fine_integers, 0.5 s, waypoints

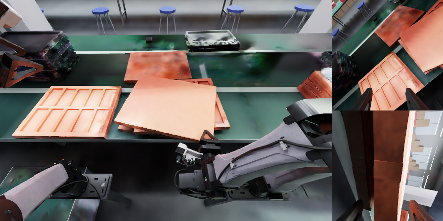R 154 -147 59, 95 -6 -31, 31 -3 95, 68. L 190 311 387, 80 -21 -57, -51 -73 -45, 50. Camera -86 -5 551, 62 2 -79, 1 -100 -1
15426,-14702,5920,14843,13765,10073,6786,18980,31072,38661,-24330,10713,-13759,5001

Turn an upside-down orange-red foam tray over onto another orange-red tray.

15692,-14957,7498,14307,13684,10041,490,18991,31043,38675,-24314,10712,-13786,4988
